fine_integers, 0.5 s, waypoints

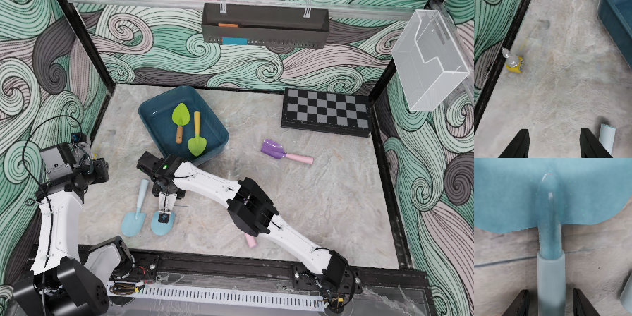R 240 213 18, 10 25 -96, 0 97 25, 40. L 258 411 155, 64 16 -75, 24 -97 0, 45. Camera -110 -36 893, 50 2 -87, 6 -100 1
24016,21332,1849,140,30132,3822,3988,25841,41060,15452,-28368,-3520,-10793,4542

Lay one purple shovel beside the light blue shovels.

23641,20490,5548,57,30231,3643,4016,25907,40995,15449,-28376,-3535,-10709,4646
